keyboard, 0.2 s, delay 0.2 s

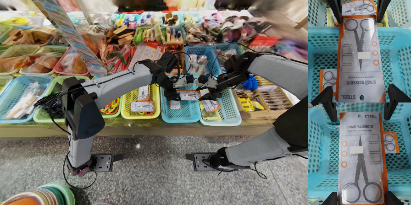R 250 432 276, -58 81 3, 5 0 100, 63. L 131 430 280, 67 75 -2, -3 0 -100, 76. Camera 575, -1 89 46, 100 1 0

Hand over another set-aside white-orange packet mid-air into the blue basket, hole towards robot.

R> x7 L> x1
